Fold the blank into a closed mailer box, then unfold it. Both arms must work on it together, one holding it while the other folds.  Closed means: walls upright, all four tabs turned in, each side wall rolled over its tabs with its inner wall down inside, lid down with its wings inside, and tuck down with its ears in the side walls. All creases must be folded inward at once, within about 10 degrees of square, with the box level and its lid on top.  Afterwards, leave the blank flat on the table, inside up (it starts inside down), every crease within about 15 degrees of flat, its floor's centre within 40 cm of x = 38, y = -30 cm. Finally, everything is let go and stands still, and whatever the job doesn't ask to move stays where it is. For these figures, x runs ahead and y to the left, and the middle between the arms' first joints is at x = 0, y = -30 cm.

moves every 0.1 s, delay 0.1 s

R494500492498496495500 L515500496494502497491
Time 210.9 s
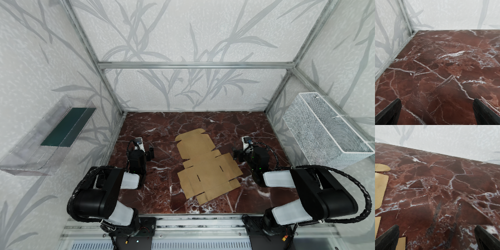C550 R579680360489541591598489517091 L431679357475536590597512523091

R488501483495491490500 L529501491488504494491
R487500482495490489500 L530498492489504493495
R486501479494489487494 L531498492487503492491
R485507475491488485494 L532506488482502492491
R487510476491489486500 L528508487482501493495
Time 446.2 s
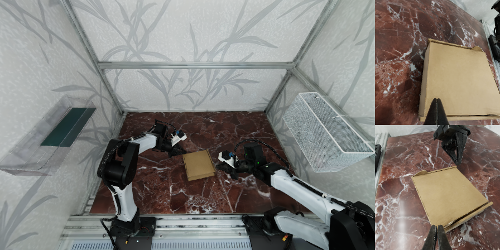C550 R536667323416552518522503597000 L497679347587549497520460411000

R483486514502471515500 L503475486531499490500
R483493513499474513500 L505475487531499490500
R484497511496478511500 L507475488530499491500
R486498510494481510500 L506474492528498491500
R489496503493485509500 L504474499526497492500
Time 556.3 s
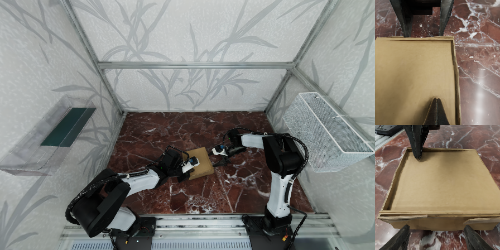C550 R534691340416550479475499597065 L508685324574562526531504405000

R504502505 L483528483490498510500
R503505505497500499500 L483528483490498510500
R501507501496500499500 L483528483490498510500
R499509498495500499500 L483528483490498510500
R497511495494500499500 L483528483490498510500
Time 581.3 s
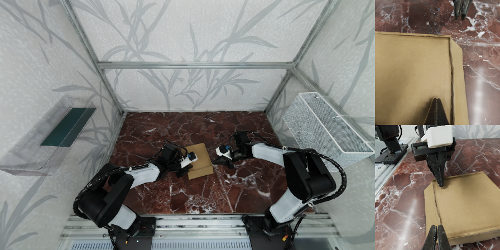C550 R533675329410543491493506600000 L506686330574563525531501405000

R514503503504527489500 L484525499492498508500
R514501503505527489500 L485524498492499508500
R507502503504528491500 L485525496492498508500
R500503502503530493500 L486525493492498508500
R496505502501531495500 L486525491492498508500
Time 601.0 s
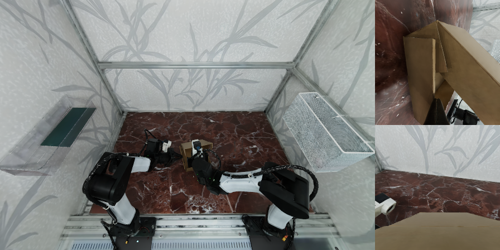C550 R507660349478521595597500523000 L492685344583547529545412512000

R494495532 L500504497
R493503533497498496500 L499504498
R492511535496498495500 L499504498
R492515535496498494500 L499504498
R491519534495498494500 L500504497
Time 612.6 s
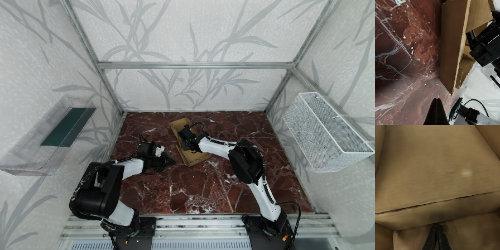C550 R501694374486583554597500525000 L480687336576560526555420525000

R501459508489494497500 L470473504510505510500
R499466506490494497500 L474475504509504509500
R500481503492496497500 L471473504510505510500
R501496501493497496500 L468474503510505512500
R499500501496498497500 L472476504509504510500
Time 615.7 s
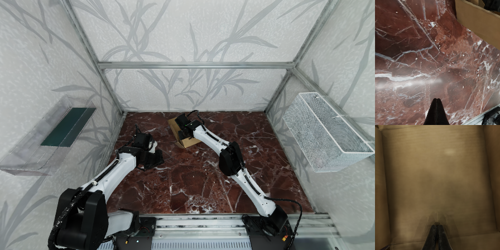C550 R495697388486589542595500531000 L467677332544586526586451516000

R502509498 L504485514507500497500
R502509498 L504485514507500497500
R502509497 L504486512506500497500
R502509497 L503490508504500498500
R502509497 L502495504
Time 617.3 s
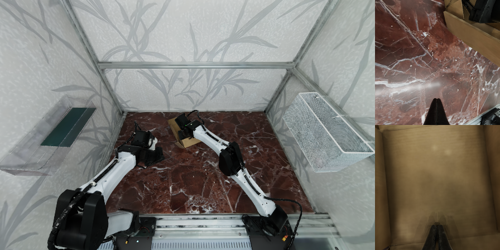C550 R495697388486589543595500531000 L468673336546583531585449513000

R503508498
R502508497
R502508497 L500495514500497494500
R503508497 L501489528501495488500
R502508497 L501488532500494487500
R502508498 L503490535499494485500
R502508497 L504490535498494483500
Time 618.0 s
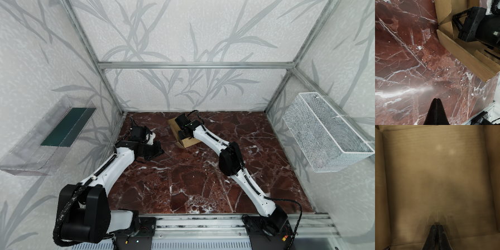C550 R495697388486589543595500531000 L467669344552578536579440516000

R502508497 L504492531498495485500
R502508497 L504490533499494484500
R502508497 L505489535499494483500
R502508497 L504491533499495484500
R502508497 L517497526500497485500
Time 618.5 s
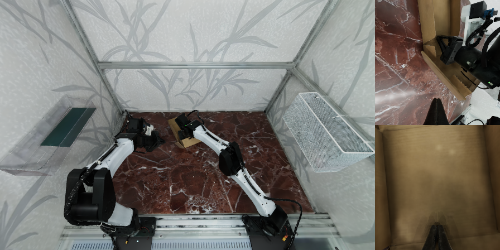C550 R495697388486589543595500531000 L468663358562567541564427523000

R502508497 L532503517501499486500
R502508497 L531506510501500490500
R503508497 L537512507500501490500
R503508497 L538516508500500489500
R503508497 L531517507499499491500
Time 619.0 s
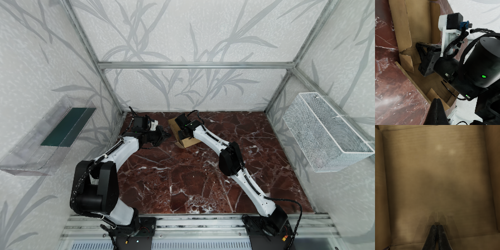C550 R495697388486589543595500531000 L477661365570555545552417520000

R502508497 L522519499499499494500
R503508497 L511518494499499497500
R502508497 L508520488
R502508497 L507520486
R503508497 L510519480
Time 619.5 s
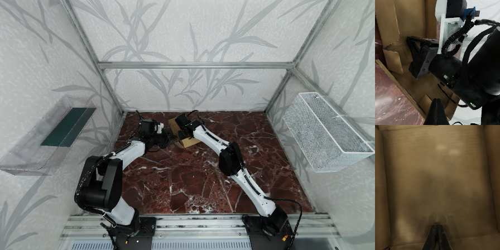C550 R495697388486589543595500531000 L485665364574551545546414521000

R502508497 L511516476
R503508497 L511513474
R502508497 L512514473
R502508497 L510517475
R502508497 L508520477
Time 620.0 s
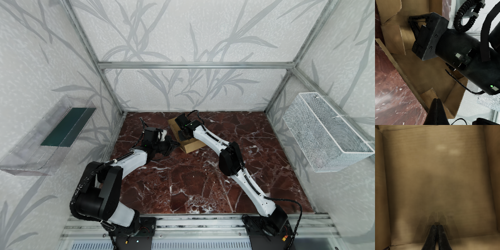C550 R495697388486589543595500531000 L489669354574550544546414521000

R503508497 L507521478
R502508497 L506521479
R503508497 L505522480
R502508497 L504523482
R503508497 L504524484
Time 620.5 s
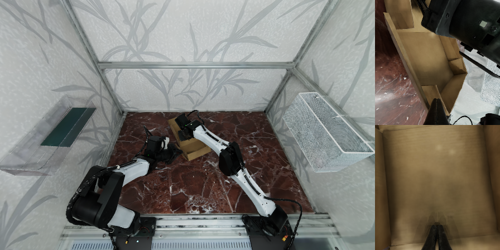C550 R495697388486589543595500531000 L493675346575550544546414521000

R503508497 L503523485
R503508497 L502520488
R503508497 L501520490
R503508497 L500522492499498502500
R503508497 L499524491498498503500
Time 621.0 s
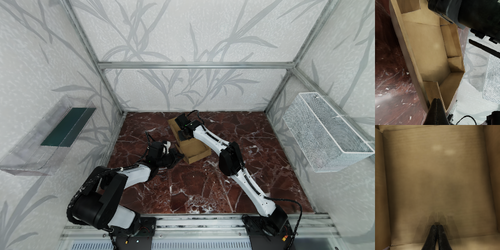C550 R495697388486589543595500531000 L495679342575548545545413519000

R503508497 L498525490497498503500
R503509497 L498523491497498503500
R503509497 L498523491497499503500
R503508497 L498524491497499503500
R503508497 L497523491497499503500
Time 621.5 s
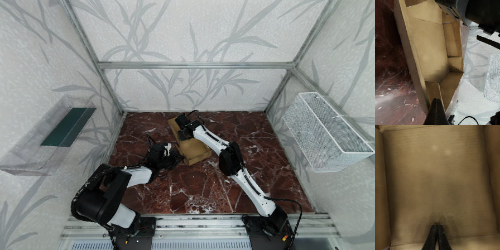C550 R495697388486589543595500531000 L495681341575548546545413518000

R503508497 L497521491497499503500
R503508497 L496518492497498503500
R503508497 L496517492497498503500
R503508497 L497518492497499504500
R503509497 L497518492497499504500
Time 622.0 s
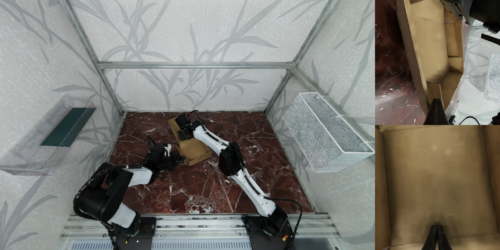C550 R495697388486589543595500531000 L495683341575548546545412518000

R503509497 L497517492497499504500
R503509497 L496517492497499503500
R503508497 L496517492496499503500
R503509497 L496517492496499503500
R503508497 L496517492496499503500
R500498498499500500500 L492507492497499502500
R498488499 L488497491498500502500
R501477492 L484487489499500501500
R505466485 L483481489500501500500
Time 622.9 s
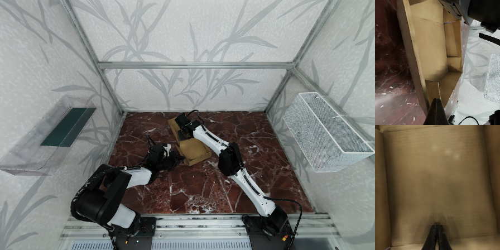C550 R495697388486589543595500531000 L495682340575548546545412518000

R516466471 L475492488498504505500
R523464466 L469505487494507510500
R524463466502501503500 L464512488493509513500
R519462471505501505500 L465511487493511515500
R514461477507501507500 L466512483493512515500
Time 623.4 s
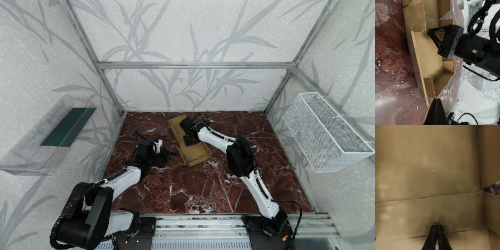C550 R505697376492593535595497531000 L484673341573549548547413516000

R514460476507501506500 L466512481493513515500
R512461478507501506500 L463512479493514515500
R509462481508501507500 L460511479493515516500
R504462488508501508500 L467512479492514514500
R505464487508501508500 L488514478492511516500
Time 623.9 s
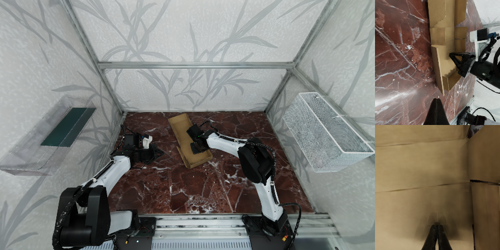C550 R517697362494594532595496530000 L466670342566564541565425513000

R507465484508500508500 L507515476492507518500
R512467478507500507500 L515513480493503522500
R513467477507500507500 L513507487496499524500
R506469483507500507500 L503505494497496518500
R500471488507500507500 L494507497496494512500
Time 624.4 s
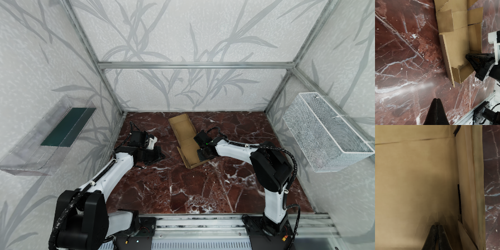C550 R527697351494595531595496530000 L470671337555577532580440508000

R495473492508500507500 L490510497495495508500
R495475490507500507500 L492509496496496505500
R492475487507501506500 L494508497497498504500
R488473487507502506500 L496507496497499503500
R485473486507503506500 L496507496497499503500
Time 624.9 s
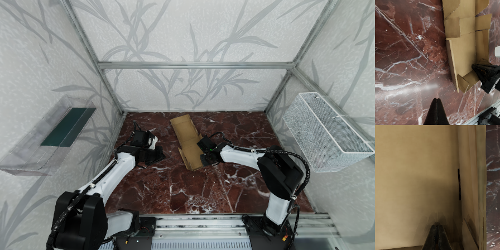C550 R529697343493595532595497530000 L469672337549581533583445511000

R486473485507505505500 L496507496497499503500
R488473486508506505500 L496507496497499503500
R489474486508506505500 L497507496497499503500
R490475485507506505500 L497507496497499503500
R490475486507506505500 L497506496497499502500
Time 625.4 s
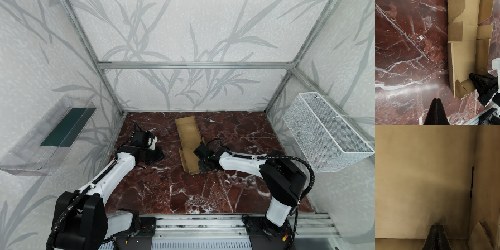C550 R526697335493594532596498529000 L469672337548581533583446511000

R490475486507506505500 L497506497497500502500
R490475485507506504500 L498505497498500502500
R491476484507506504500 L499505497
R492476484507506504500 L499505497
R494477484506506504500 L498505497
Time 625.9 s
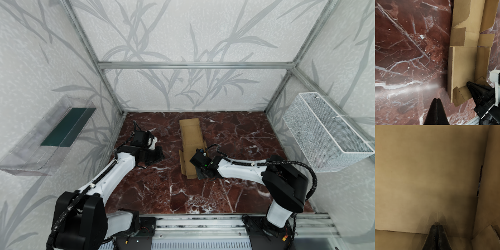C550 R522697326493594533597498524000 L468672337547582533584447512000

R494477487506506504500 L498505497
R495477490506505503500 L498505497
R497478495506504503500 L499505497
R498478496505504503500 L499505497
R498478496505504503500 L499505497
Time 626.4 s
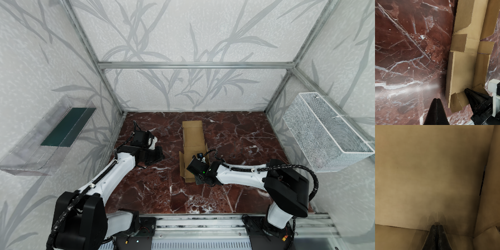C550 R520697320494593535598498521000 L468672337547582533584447512000

R497479494505503503500 L499505497
R496479492505502503500 L499505497
R496479492504502503500 L499504497
R497479495504502503500 L499504497
R498479498504502503500 L499504497
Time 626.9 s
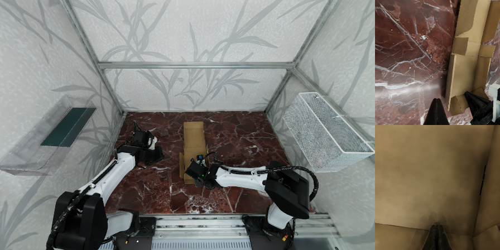C550 R520697318495593536598498519000 L468672337546582533584448513000

R499479499504502503500 L499504498
R499479500504501503500 L500503498
R499479500504501503500 L500503498
R499479500504500503500 L500503498
R499479500504500503500 L500503498
R499479500504500503500 L500503498
R498479500504500503500 L500503498
R498479500504500503500 L500503498
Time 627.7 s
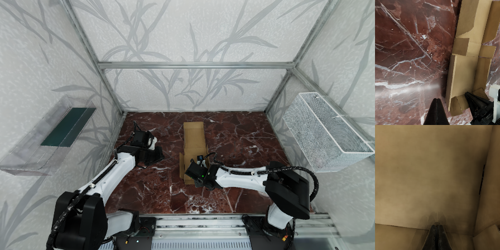C550 R520696317495593536598498517000 L468672336546582533584448513000

R497481501504501503500 L500503498
R498484503504501503500 L500503499
R497485503504501503500 L500503499
R497484503504501503500 L500503499
R497485503504501503500 L500503499
R497484503504501503500 L500503499
R497484504504501503500 L500502499
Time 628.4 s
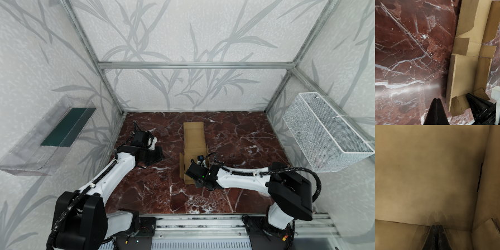C550 R520695316495593536598498517000 L468673336546583533584448513000

R497484504504500503500 L500502499
R497484504504500503500
R497484504504500503500
R497484503504501503500
R497484504504501503500
R497486503504500503500
R497489503503500502500
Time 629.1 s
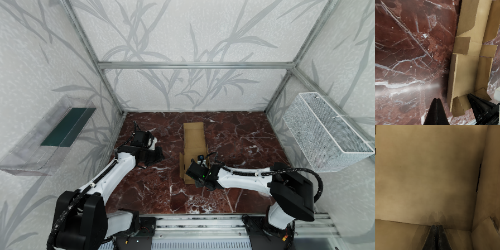C550 R520694317495593536598499517000 L468673336546583532584448513000

R497489503503500502500
R497489503503500502500
R497489503503500502500
R497489503503500502500
R497489500505501502500 L515502502499501502500
R497488498507502503500 L529504503498503503500
R498489495509502503500 L541504506498503504500
R499492497508502503500 L531497513501501503500
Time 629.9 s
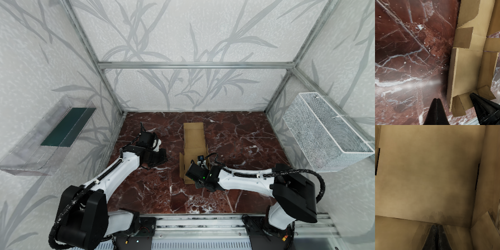C550 R520693315495592539598498518000 L474677334545586526587451512000

R498492499508503503500 L531492519503499503500
R496491500509504504500 L534492519503499503500
R496491498509504504500 L541495518503500504500
R496491499508503504500 L534495515503500503500
R497491499508503504500 L532495516502499503500
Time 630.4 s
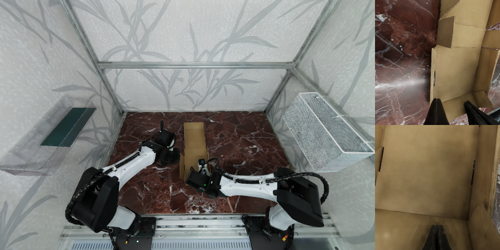C550 R520693312495589545599497516000 L489679335541589520590457507000

R497491499509504504500 L534495517502499504500
R497491497509504504500 L541496517501500504500
R497492499508503504500 L534497511501500504500
R497493501507503504500 L531498509500499504500
R497495502507504504500 L532499509499499505500
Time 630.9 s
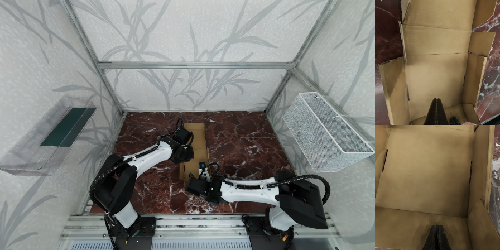C550 R520692310495586551599497515000 L503680338538591519592461503000

R497496501507503504500 L539500511499500506500
R497497501506503503500 L532500508499501505500
R497499500507503503500 L515513505499499503500
R497500499508504503500 L501525503500498502500
R498503498509504503500 L497535504500497501500
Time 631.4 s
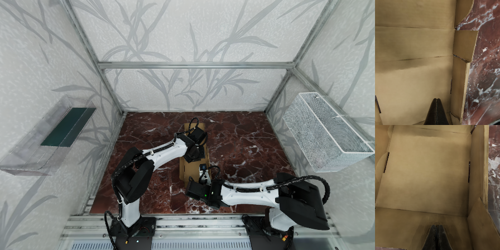C550 R520692309494583556599498512000 L516683340533593516594466501000

R498505498509504502500 L498543505
R499507499509504502500 L501532507
R499508499509505502500 L503519510503498499500
R499507500508505502500 L504508511504498498500
R499507501508505501500 L503506511504498498500
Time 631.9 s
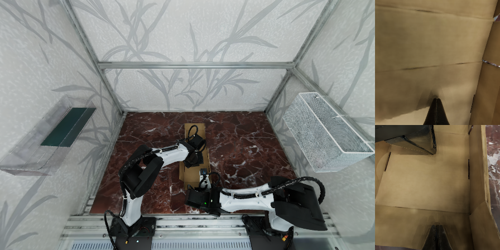C550 R520694307495577563600499510000 L515697338531594514595468502000

R500506501508505501500 L499511504501498500500
R500506501508505501500 L495516498497499502500
R501508500505504501500 L493519494495499503500
R501509499501503500500 L491524490493499504500
R501507500 L491524490493499504500
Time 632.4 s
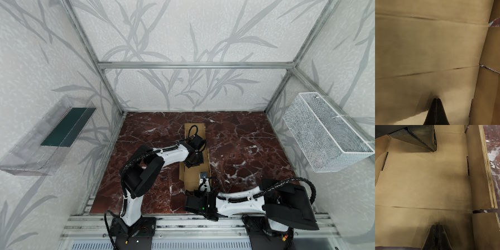C550 R520697306497573568600499506000 L516697339532593515594467502000

R501507500 L491524491493499504500
R505501502501501500500 L491523491494499504500
R509496503 L491523491494499504500
R513490505502501500500 L491524491494499505500
R515485506 L491524491494499505500
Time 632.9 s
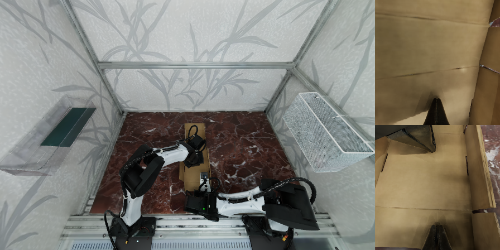C550 R520697306496573569600500505000 L516697339532593515594467502000

R520486507 L491523491494499505500
R526491507 L490523491494499504500
R532497506 L490523491494499504500
R531499506 L491523491494499504500
R522500505 L491523491494499505500
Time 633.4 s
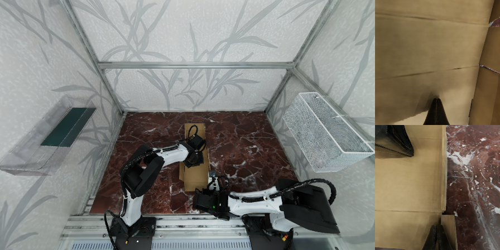C550 R530694307498572569600499504000 L516697339533593515594467502000

R515502504 L491523491494499505500
R511504503 L491523491494499505500
R511505503 L491523491494499505500
R506507502 L491523491494499505500
R501509501499499503500 L490523491494499505500
